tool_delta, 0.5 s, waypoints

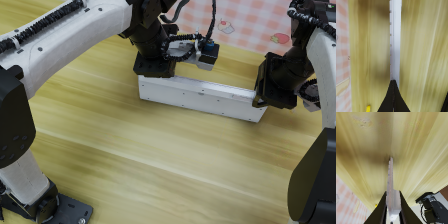R 186 659 265, -27 96 -8, -20 -13 -97, 20. L 4 627 311, 30 95 -9, -21 -2 -98, 0. Camera 764, 0 94 34, 100 0 0

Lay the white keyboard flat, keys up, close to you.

R500500500500500500480 L497501491491492496546
